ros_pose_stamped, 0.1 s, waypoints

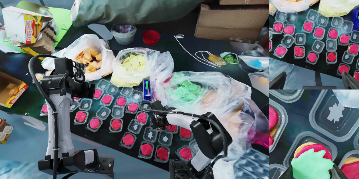R 261 -86 47, 23 5 -97, 31 -95 3, 58. L 268 301 362, 47 -1 -88, -1 -100 0, 92. Camera -109 37 975, 55 4 -83, 7 -100 0
right_pose: {position: {x: 0.2607, y: -0.0862, z: 0.0468}, orientation: {x: -0.980, y: -0.158, z: -0.119, w: 0.004}}
right_gripper: {position: 0.0585}
left_pose: {position: {x: 0.2683, y: 0.3010, z: 0.3624}, orientation: {x: 0.970, y: -0.005, z: 0.242, w: 0.003}}
left_gripper: {position: 0.0918}

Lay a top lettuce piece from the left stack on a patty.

right_pose: {position: {x: 0.2612, y: -0.0879, z: 0.0432}, orientation: {x: -0.980, y: -0.163, z: -0.115, w: 0.002}}
right_gripper: {position: 0.0562}
left_pose: {position: {x: 0.2683, y: 0.3010, z: 0.3625}, orientation: {x: 0.970, y: -0.005, z: 0.242, w: 0.003}}
